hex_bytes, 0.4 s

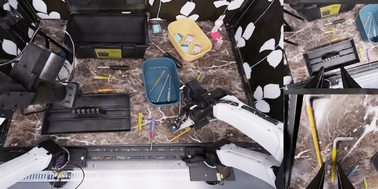R 230 672 150, 2 100 -4, -48 4 88, 27. L -211 472 198, 9 91 39, 97 0 -24, 42. Camera 700, 3 93 38, 100 -3 0

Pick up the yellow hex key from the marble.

8037DC89A7F77F97E8B4C8008008008008008008FA
